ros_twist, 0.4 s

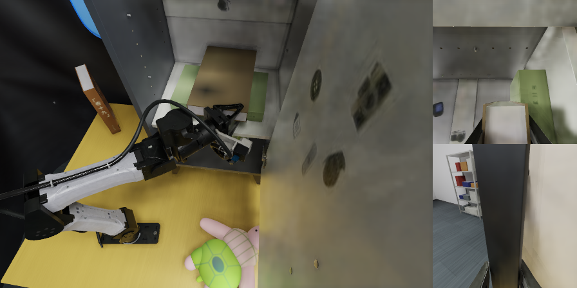R -149 -153 488, -45 90 0, 90 45 0, 28. L 224 -56 391, 60 -80 -2, -2 1 -100, 37. Camera -165 -6 834, 55 2 -84, 0 -100 -2

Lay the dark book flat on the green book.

right_twist: {linear: {x: 0.000, y: 0.000, z: 0.000}, angular: {x: 0.00, y: 0.00, z: 0.00}}
right_gripper: {position: 0.000}
left_twist: {linear: {x: -0.002, y: -0.001, z: -0.001}, angular: {x: 0.00, y: 0.00, z: 0.00}}
left_gripper: {position: 0.031}
